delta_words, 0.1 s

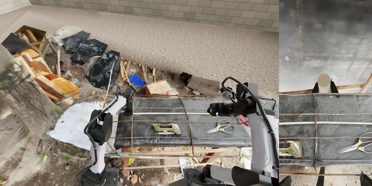R 423 569 349, -1 88 47, 100 2 -1, 92. L -81 819 479, 11 99 11, -9 -10 99, 12. Camera 872, -1 76 64, 100 1 0

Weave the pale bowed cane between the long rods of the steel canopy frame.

R right 0 L left 2 away 1 tipleft 1 open 14
